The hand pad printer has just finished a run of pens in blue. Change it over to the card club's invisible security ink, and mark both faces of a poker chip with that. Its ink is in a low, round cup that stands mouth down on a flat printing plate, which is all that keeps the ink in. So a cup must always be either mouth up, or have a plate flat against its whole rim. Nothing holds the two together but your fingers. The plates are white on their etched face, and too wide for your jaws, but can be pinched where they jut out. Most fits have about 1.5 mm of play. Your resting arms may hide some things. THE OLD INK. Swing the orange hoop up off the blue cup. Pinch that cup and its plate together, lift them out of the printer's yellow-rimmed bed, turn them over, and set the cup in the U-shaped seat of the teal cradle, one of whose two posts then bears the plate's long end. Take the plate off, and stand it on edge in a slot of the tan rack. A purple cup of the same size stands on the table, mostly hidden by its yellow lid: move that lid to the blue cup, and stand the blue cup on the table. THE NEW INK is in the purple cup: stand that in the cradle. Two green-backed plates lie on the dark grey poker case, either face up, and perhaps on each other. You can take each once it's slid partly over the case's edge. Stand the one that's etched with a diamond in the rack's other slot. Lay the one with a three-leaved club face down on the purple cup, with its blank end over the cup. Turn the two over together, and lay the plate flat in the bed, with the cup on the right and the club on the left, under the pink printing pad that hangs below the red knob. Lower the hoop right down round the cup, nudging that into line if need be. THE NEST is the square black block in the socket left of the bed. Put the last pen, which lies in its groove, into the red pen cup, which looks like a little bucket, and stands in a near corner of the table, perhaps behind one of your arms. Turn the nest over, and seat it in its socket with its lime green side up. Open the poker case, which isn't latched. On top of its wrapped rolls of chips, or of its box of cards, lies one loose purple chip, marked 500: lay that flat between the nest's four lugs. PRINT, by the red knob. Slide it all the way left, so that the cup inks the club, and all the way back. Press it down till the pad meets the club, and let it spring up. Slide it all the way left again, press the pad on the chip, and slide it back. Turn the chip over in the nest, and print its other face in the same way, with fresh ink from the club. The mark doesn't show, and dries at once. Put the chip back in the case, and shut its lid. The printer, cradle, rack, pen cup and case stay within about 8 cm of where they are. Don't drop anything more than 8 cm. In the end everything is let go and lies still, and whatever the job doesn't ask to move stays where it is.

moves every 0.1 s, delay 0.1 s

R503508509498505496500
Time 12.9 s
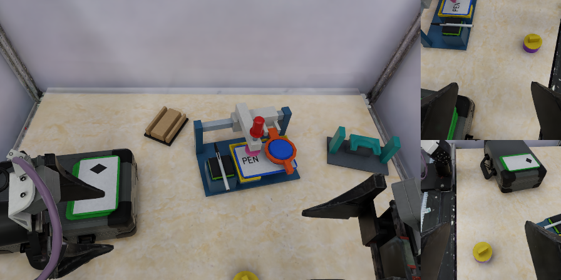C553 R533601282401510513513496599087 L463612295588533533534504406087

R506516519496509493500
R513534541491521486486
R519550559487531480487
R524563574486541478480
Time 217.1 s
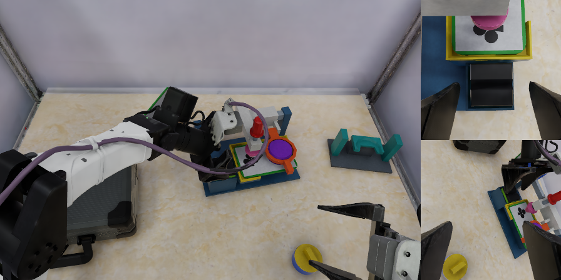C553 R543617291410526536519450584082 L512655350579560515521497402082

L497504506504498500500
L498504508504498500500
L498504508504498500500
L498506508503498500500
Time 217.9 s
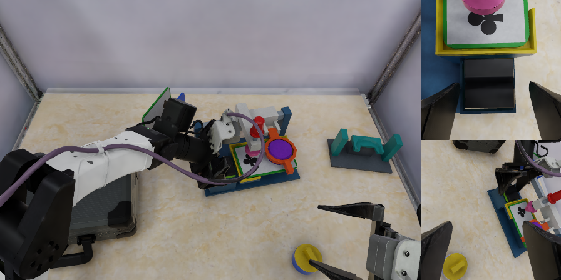C553 R543617291410526536519450584082 L512660349579559516521498402082

L497502507503498501500
L496501506502498501500
L496501506
L496501506
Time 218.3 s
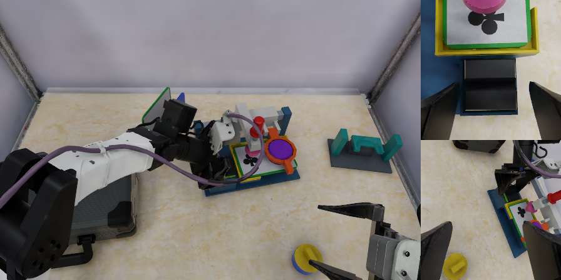C553 R543617291410526536519450584082 L512661349579559516521499402082

L496501506
L496501505
L497501504501498501460
L498500503501499501460
L499500500500500500460
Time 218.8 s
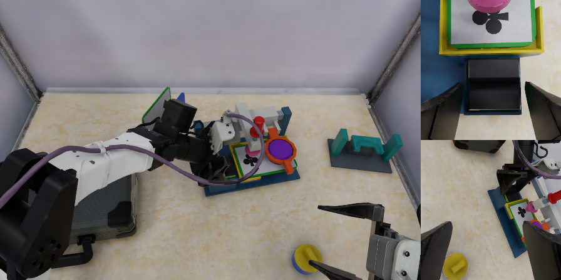C553 R543617291410526536519450584082 L512661351578559518522501402064

L499501499499500500460
L499501499499500500460
L500501499499500500460
hold
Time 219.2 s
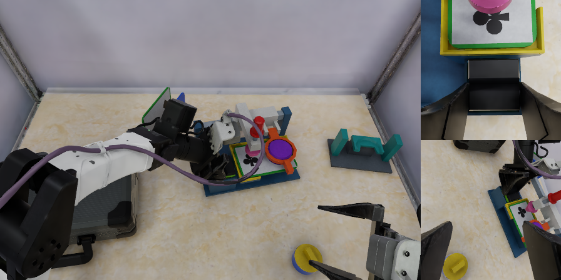C553 R543617291410526536519450584082 L512661351579559518522501402056

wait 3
R501499510496499500500 L500496499
R501499519493498501500 L500490498
R500497541486496501500 L501476495500501499490
R499494557481494502500 L502463492501502499490
R490494556484494502500 L509446476504507494490
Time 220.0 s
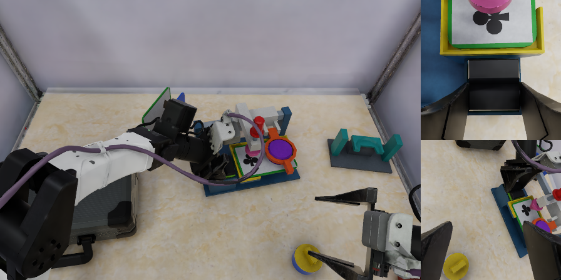C553 R543618298410529531518460590082 L512661350578559518522501402056

R484498548488495502500 L516428461509512489490
R480500525496498501500 L527412441514519482490
R482492515 L537404426518525476490
R490491513504502500500 L541405424520528473490
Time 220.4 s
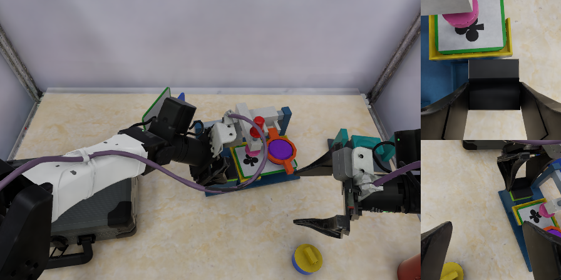C553 R538620310408533519512476596082 L514650340582556514515503401056

R496494510503502500500 L540409429521528472490
R500497507 L532423445518523476490
R500498505 L524435458516519479490
R500498504 L515451475512513484490
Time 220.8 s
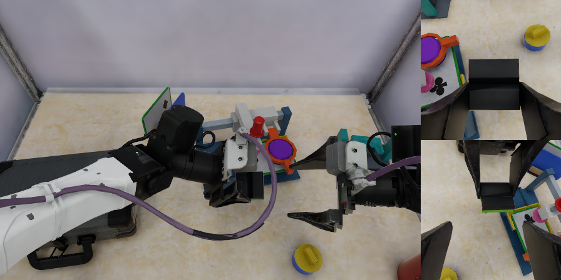C553 R536619312408532521512474596082 L525632321592538500494516401056

R500498504 L508464486509508488490
R500498503 L504471491507505491490
R500499502 L503473492507504493490
L503473493506504493490
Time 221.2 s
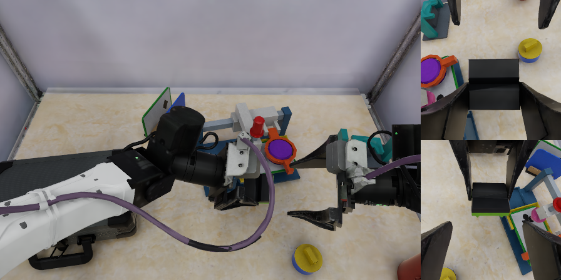C553 R536618313408532522513474596082 L527628318594533496489520403056

L503472493506504493490
L503474493506504493490
L503479495505503495490
L502488498503502497490
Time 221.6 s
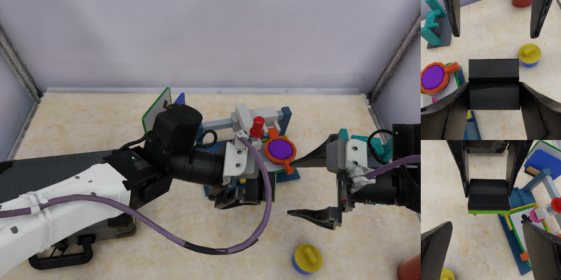C553 R536618313408532522513473595082 L528623316596529495488524404056

L501498500
L501502503
L500503503
L500502503
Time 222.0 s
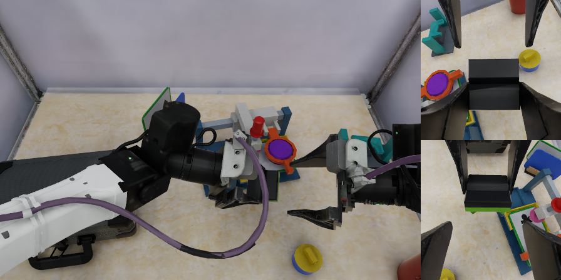C553 R536618313408532522513473595082 L528620315596526494487527405056

L500502503
L500502503
L500502503
L500502503
L501502503
L500503502
L500505502
L499505501
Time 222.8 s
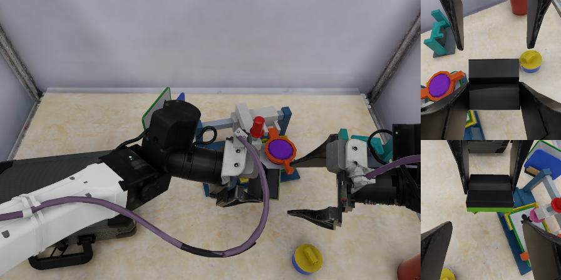C553 R536618313408532522513473595082 L528620316596526494487527405056

L499504501
L499503500
L500502500
hold
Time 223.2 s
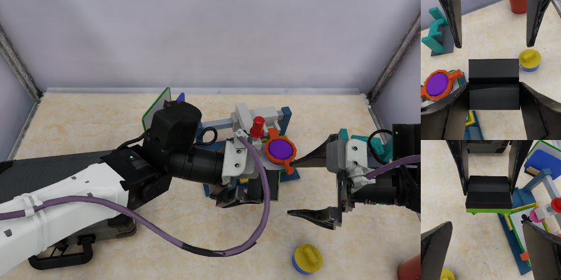C553 R536618313408532522513473595082 L528621316596527494486526404056

hold
R496502501
R492503502
R487505505499501500500
R486507507
R488506508
R490504509500503500500
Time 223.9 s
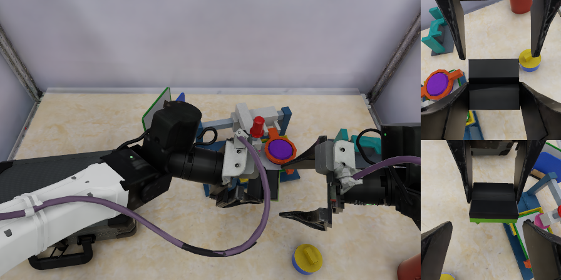C553 R532620313408533520511475596082 L528621316596527494487526404056

R492503509500503500500
R495502508
R495504508
R494505507
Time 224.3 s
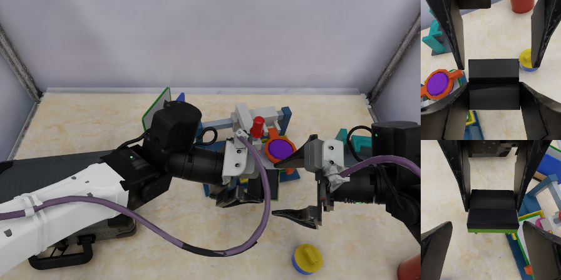C553 R530620314408533520512475596082 L528621316596527494487526404056

R492505507
R495504506
R498502506
R500502505
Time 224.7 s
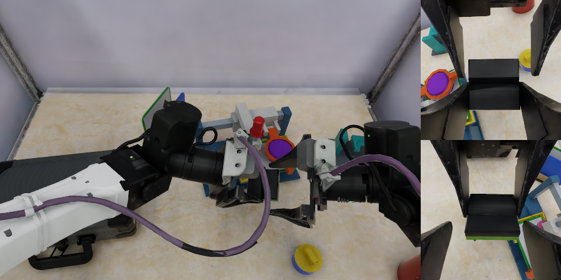C553 R528621315408533520512475596082 L528621316596527494487526404056

R500502504
R500502503
R500502503
R500501502500502500460
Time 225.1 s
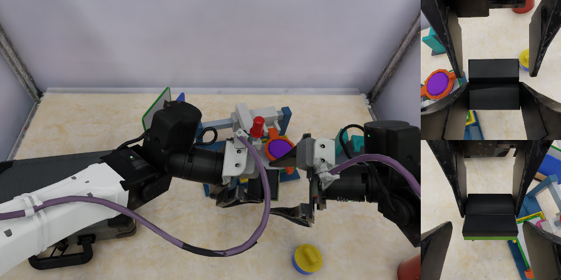C553 R528621315408533521513475596082 L528621316596527494487526404056

R500500502500501500460
R500499501500501500460
R500499500500500501460
R500499500500500501460
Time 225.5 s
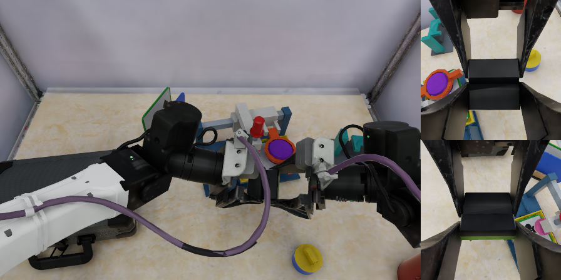C553 R528622316408533522514475596056 L528621316596527494487526404056

R500499500500500501460
R500498500
R500498500
R500498500
R500498500
R500498500
R500498500
R500498500
R500498500
R500498500
R500498500
R499498500
R499498500
R499498500
R500498500 L500499501500499500522
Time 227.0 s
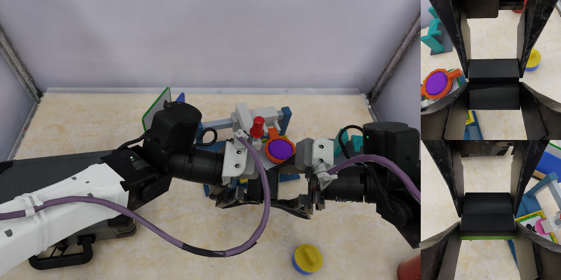C553 R528622316408533522514475596056 L528621316596527494487526404056

R500498500 L500499501500499500522
L500499501500499500521
hold
L499502498
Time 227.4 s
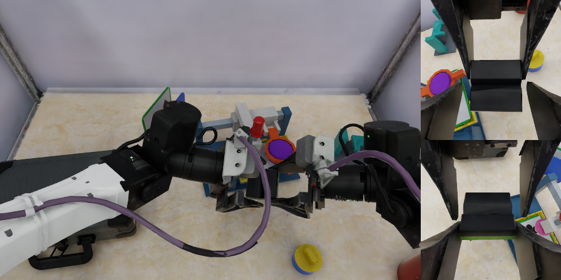C553 R528622316408532522515477596056 L528621316596526495488528405076

L499502497
L499502497
L492500498
L484499499
R499499501494502501490 L469494500501501501500
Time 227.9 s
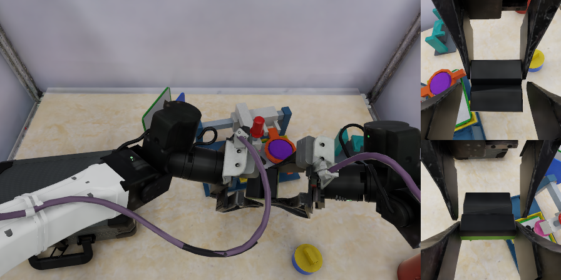C553 R527621316408532522515476596056 L528621316596527495488527405076

R498497503487504503490 L455488500503501500500
R497492510472508507490 L453479501517499497500
R495487517458512511490 L460475499529498494500
R493482522447515515490 L474478497544496492500
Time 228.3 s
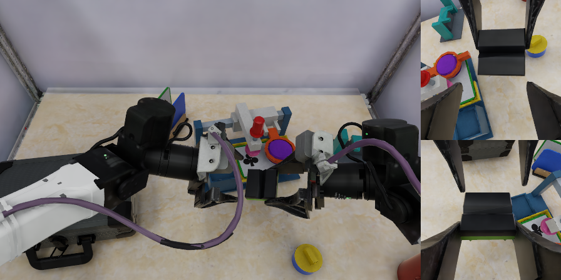C553 R527621317408532521518488598056 L516620319596528501492531405076

R493481521441518517490 L484479504555492491500
R493481519437519517490 L488477513562486489500
R493479518435518517490 L492471517566482487500
R492477519434518517490 L492463520567478485506
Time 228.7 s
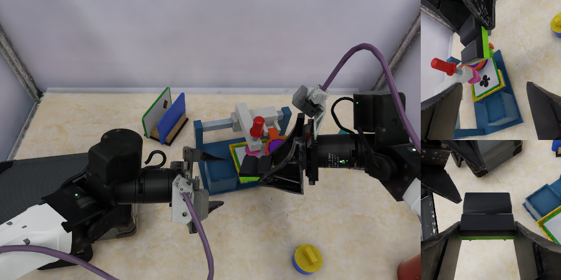C553 R525617324407530519530539587056 L509621317596521518499567426076

R493478519433518517490 L490456522567475482506
R493478518434517517490 L497451523558477483505
R493478519435517517490 L505451524547480484500
R494480517446514514490 L509455520532486487500
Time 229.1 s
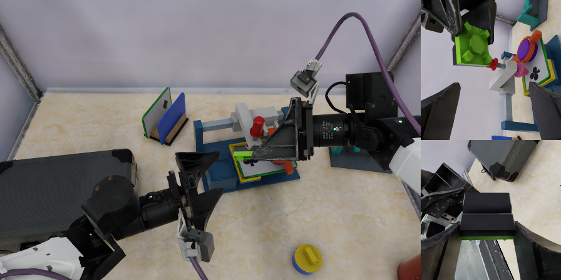C553 R522613329405528516532584543056 L509619321593498538514595471082

R496482515457511511490 L510458515522490490500
R498484512474507507490 L506460510515494491500
R499487510486505505490 L504463507512496492500
R500491509493503503490 L502472504508497494500
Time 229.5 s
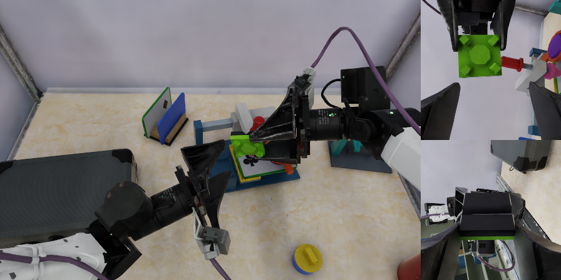C553 R521610331405526515527596503056 L511614325589486544520597490082

R501494508496502502490 L502481503506498496500
R501495508 L502483503505498497500
R501495508 L503483502505499497500
R501496507 L502485502504499497500
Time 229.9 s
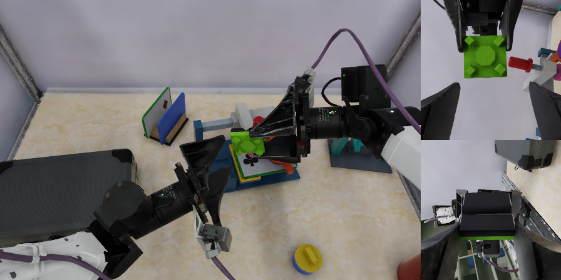C553 R521609331405526515526597497056 L511611325588483544522597493082

R501498505 L502489501503499497500
R500499502 L500495501
R500499501
hold
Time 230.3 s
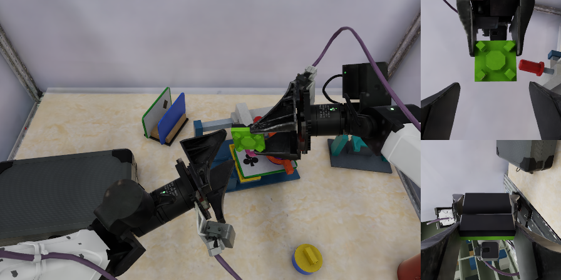C553 R521609333404525515525597497056 L512608326587479545525597497082

hold
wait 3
L504500502
L508499504
L513498507
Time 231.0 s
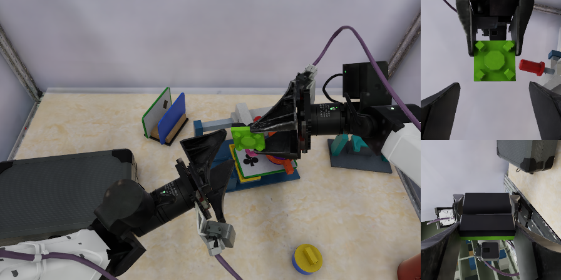C553 R521608333404525515525597497056 L512608326587479545525597497082

L515499507
L515501506498499501500
L513503505
L511504505498499502500
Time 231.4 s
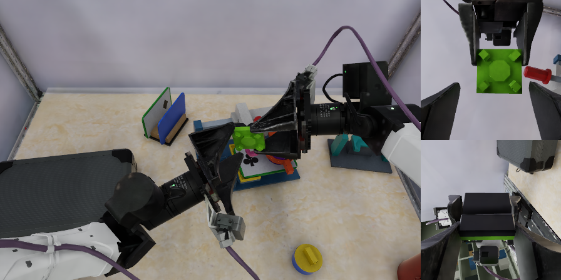C553 R521608333404525515525597497056 L516605328587477545526596498082

L508507505498499503500
L507509505498499503500
L508509504497500503500
L510508504497500503500
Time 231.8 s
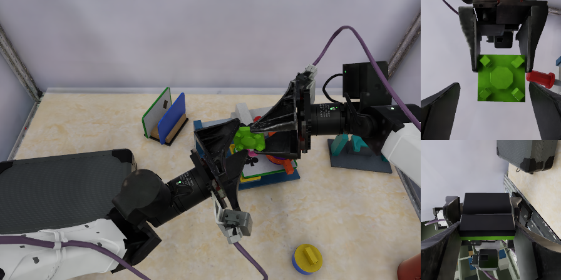C553 R521608333404525515525597497056 L518605330586477545527596498082

L509507503498500503500
L506507502498500503500
L504509501498500503500
L503509501497500503500
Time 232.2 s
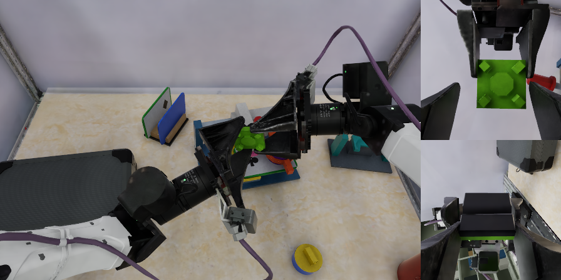C553 R521608333404525515525597498056 L520604330586477546527596498082

L503508501498500503500
L503508501498500503500
L503507500
L502505500498500501460
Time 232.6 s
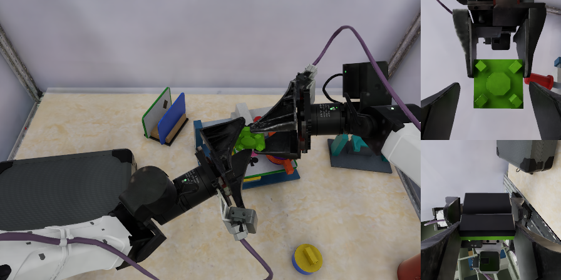C553 R521608333404525515525597498056 L520605331586479546525597497082

L501503500499500501460
L500501500499500500460
L500500500500500500460
L500500500500500500460
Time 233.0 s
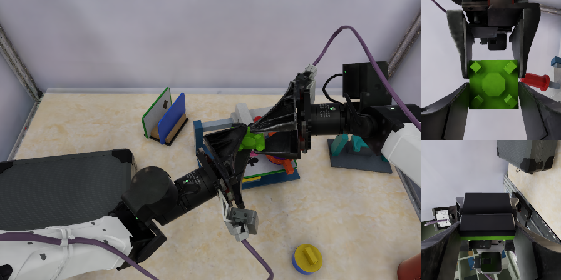C553 R521608333404525515525597498056 L521606331586480546524597497056

L500500500500500500460
hold
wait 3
R500501500500500500522
R500501500500500500522
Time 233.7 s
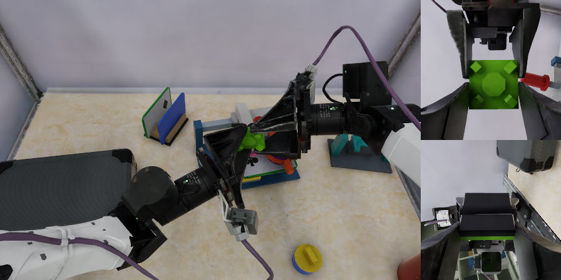C553 R521608333404525515525597498056 L521606331586480546524597497056

R500501500500500500521
L499498500
L499496500
L499495499
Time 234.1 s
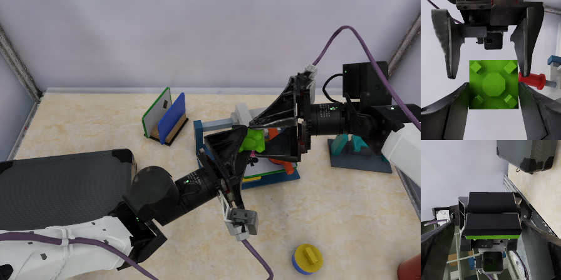C553 R521608333404525515525597498076 L521608331587482546523597495056

L499495499
R508499499 L499495499
R515497497 L499495499
R532493493502501498500 L498497503495501500490
R546488490503501496500 L497500506489502502490
R551488483513501487495 L494508514473503507490
R551492476522502478495 L491514519460504510490
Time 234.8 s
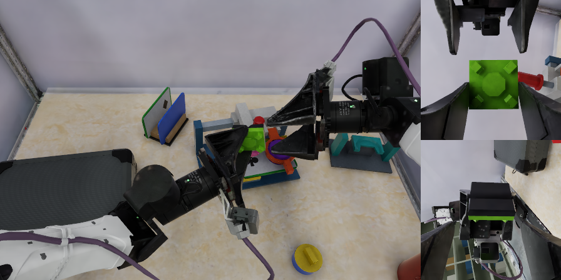C553 R531606334406527520527596501076 L521609331587485547522597491056

R546502469529502466489 L486523524448503512490
R545507465535503456493 L484536523440502513490
R547503466540504448489 L485560519433501514490
R551501469542505444493 L485579514428500514490
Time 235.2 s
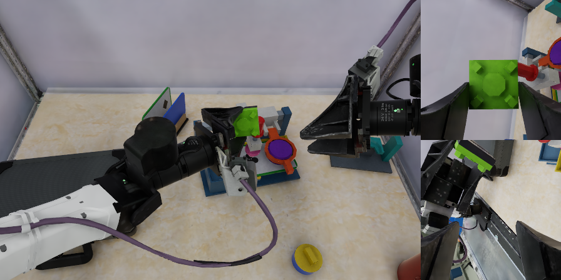C553 R545604329416543533552582525064 L519607342587507549518588456056

R555504474539506442489 L485597511425498514490
R558511479534508441493 L483605507424495513490
R551517485524509450493 L482601501429493510490
R545518492516509458500 L483590496436492507490
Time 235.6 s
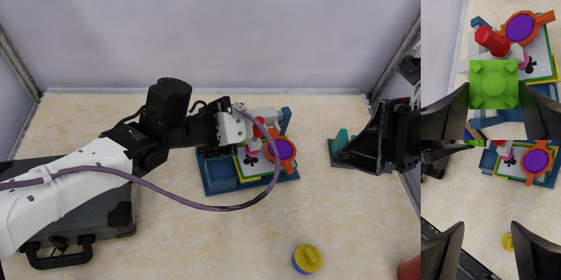C553 R558600320444557560583531547053 L516628352582541539516549414056

R531514501509506472500 L486572489452495504490
R522511506505505482500 L490557485465497502490
R514509507502504490500 L493537482478500500490
R509507505501503493500 L497522484486501498490
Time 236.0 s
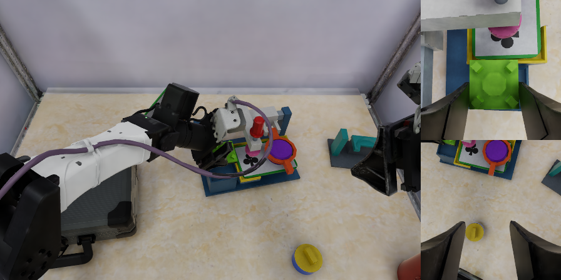C553 R566602318462562569589504545051 L512651354576559525523511403056

R506506504501502495500 L497513487491502498490
R505505504501502496500 L497511488492502498490
R503505503501502497500 L496511487492503498490
R502502501 L496512487492503499490
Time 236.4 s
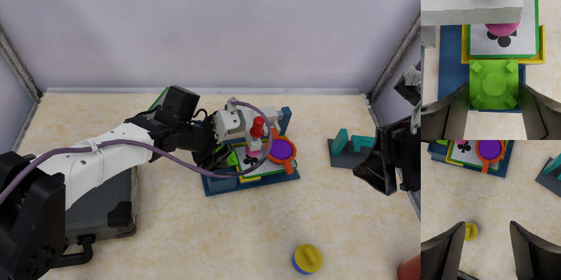C553 R568604319465563569590501544051 L513652354577559524524508403056

L495512487492503499490
R500497499 L495512487492503499490
R500498499 L495512489493502499490
L495509492494501500490
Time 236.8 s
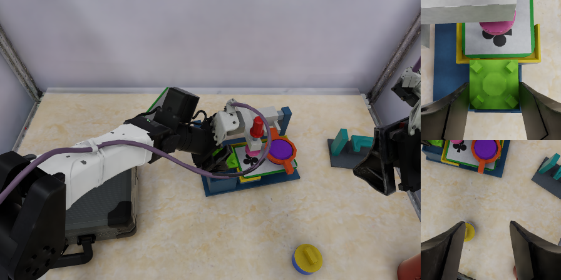C553 R568604319467563571590498543051 L513653352578559521523505403056

L497505495496501500490
L499501497
L500500498
hold
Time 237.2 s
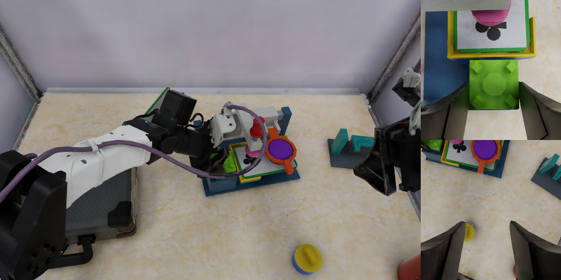C553 R568604319467563571590498543051 L512655350578559518522500402056

hold
hold
L501498502
L501498502
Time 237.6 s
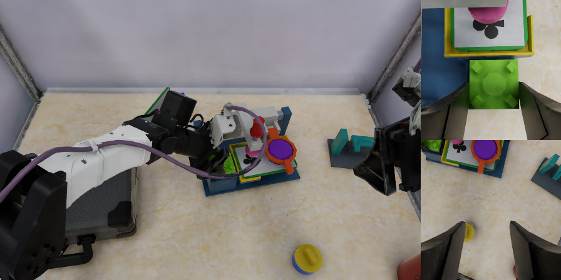C553 R568604319467563571590498543051 L512656350578560517521499402056

L501497502
L501497502
L501497502
L500499504
L500502505502499499490
L500504506
L499506507502499498490
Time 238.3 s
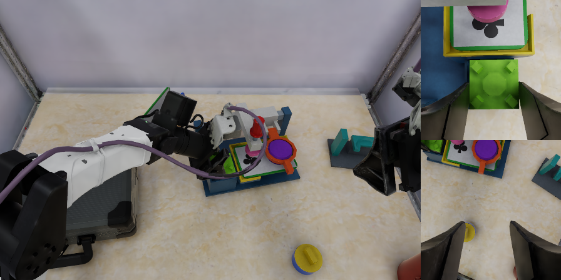C553 R568604319467563571590499544051 L512656350578560517521499402056

L499505507
L499504505
L499503503
L499503501
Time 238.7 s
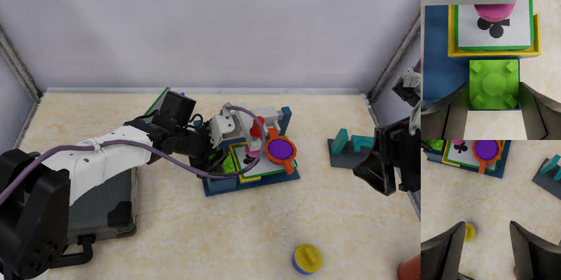C553 R568604319467563571590499543051 L511657351578559518522500402056

L500503501
L499503500
L499504500
L499504499
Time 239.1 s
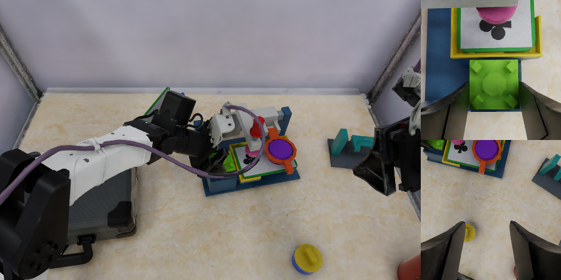C553 R568604319467563571590499543051 L512657352579559519522501402056

L499502499
hold
hold
hold
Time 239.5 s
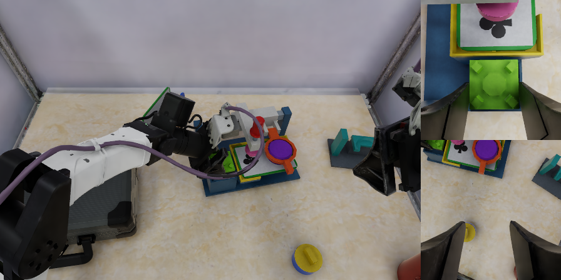C553 R568604319467563571590499543051 L511657352579558519522501403056

hold
L499502499
L499503498498500501490
L499505497
L499505498
L499504498
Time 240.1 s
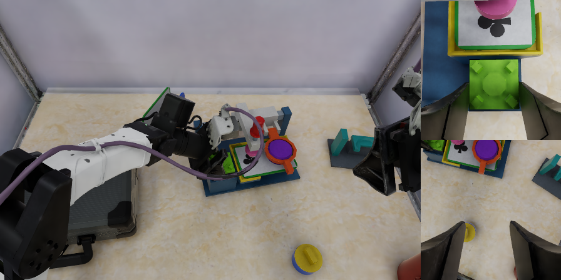C553 R568604319467563571590499543051 L511658351579559518522500403056

L499503498
L499502498
L499502499
L499502498
L499502498
L499503499
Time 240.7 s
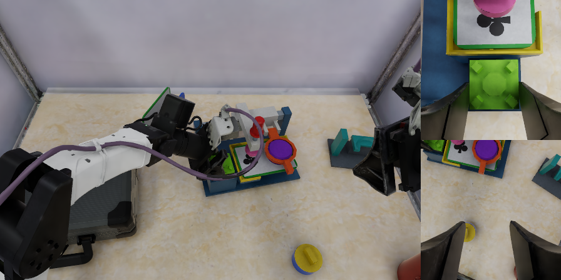C553 R568604319467563571590499543051 L511658351579559518522500403056

L500504499
L500506500
L500508500
L500507500
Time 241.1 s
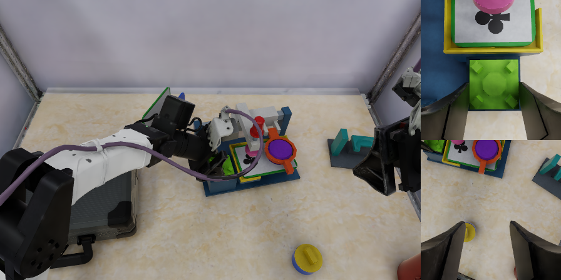C553 R568604319467563570590499543051 L511660351578560517522499403056

L501505501
L501504501
L501504501
L500503501
